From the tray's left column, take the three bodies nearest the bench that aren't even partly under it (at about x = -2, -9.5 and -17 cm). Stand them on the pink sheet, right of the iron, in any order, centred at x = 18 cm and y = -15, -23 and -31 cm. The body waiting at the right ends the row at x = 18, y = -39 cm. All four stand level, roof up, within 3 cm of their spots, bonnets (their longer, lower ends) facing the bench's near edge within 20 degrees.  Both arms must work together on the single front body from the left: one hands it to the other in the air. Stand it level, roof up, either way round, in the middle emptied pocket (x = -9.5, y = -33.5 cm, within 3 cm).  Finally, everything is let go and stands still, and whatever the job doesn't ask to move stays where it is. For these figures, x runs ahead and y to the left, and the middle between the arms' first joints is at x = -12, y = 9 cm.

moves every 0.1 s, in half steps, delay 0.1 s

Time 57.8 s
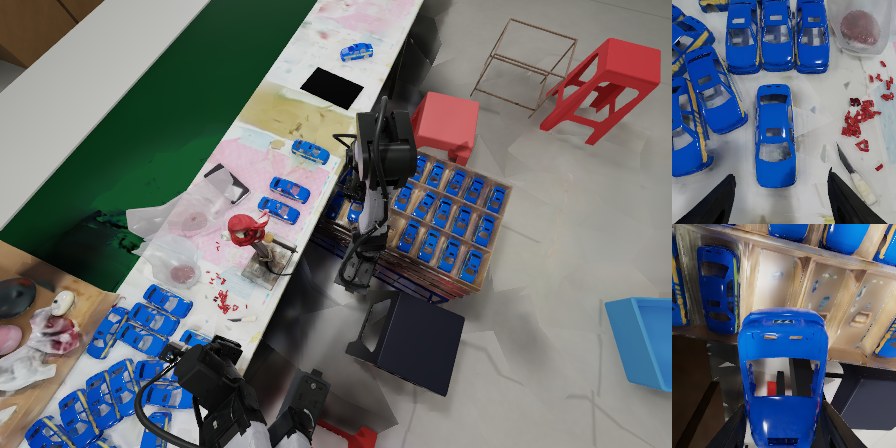C569 R519717354499600491597499476050 L423682239439574526541502591064

L494556485503492507500
L496560484500492506500
L500546483496494501500
L500542485496496500500
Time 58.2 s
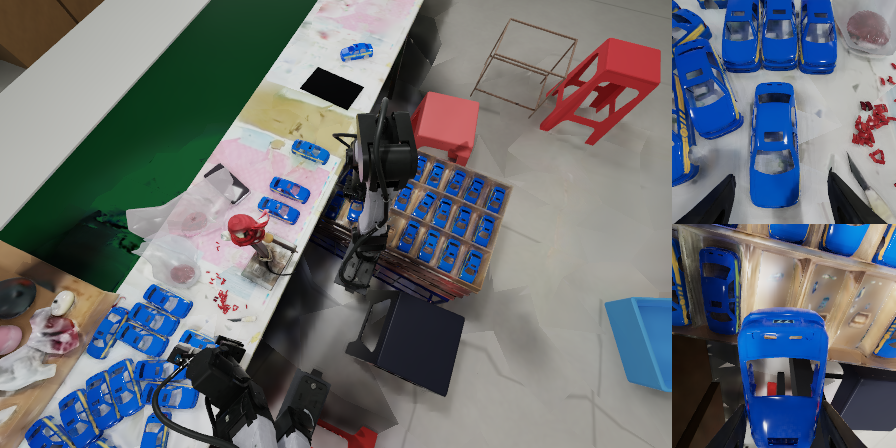C569 R519717354499600491597499476050 L422690239435571527539500592064

L496534489
L500538489
L504536488495498498500
L503526492
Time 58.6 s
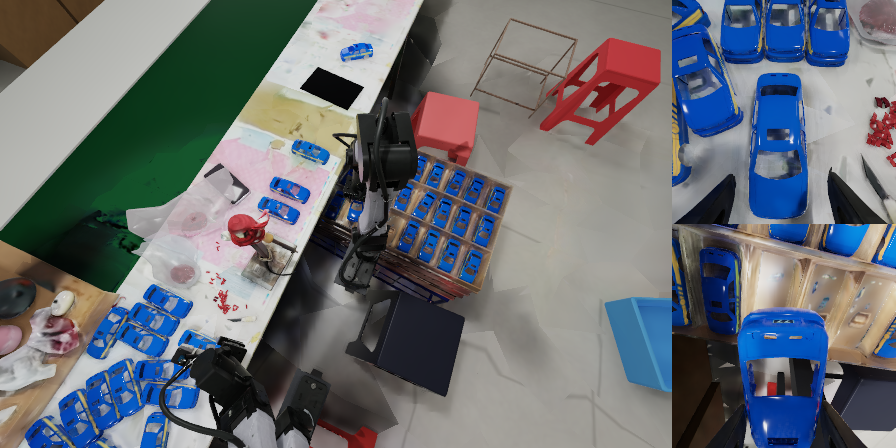C569 R519717354499600492597499475050 L421694238434571527538500593064

L502522493
L502524493
L503526490
L504528490
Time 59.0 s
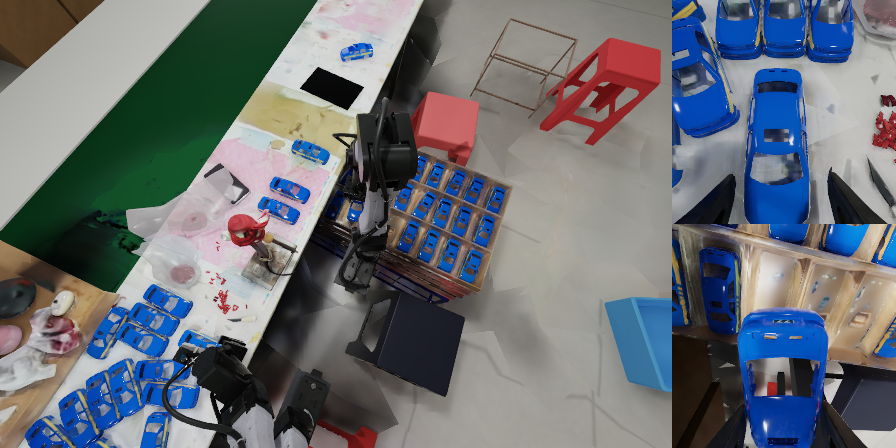C569 R519717354499600492597499475050 L421696239434571527538500593064

L504522490
L505518491
L505512491
L505510491
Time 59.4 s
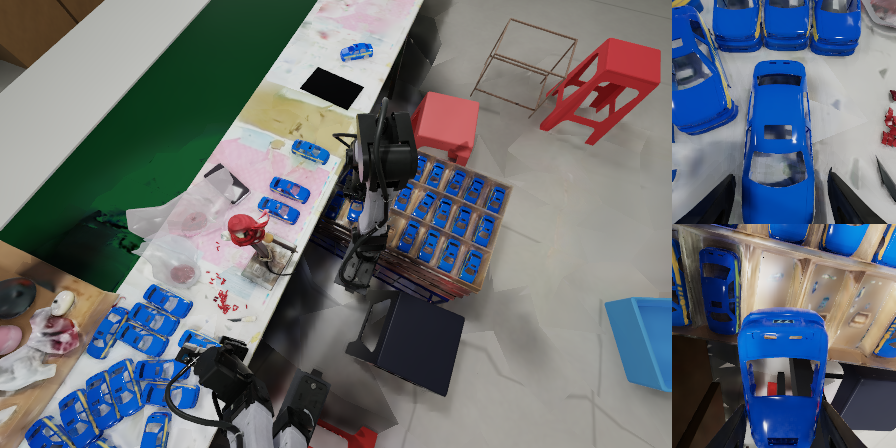C569 R519717354499600492597499475050 L420698238435571526537500593064

L505508491
L505508491
L502506495
L500502496
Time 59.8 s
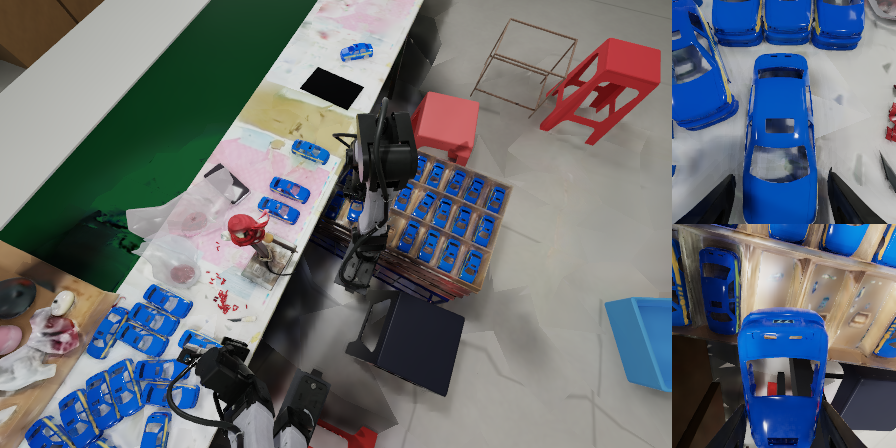C569 R519717354499600492597499475050 L421699238435571526537500593064

hold
hold
hold
hold
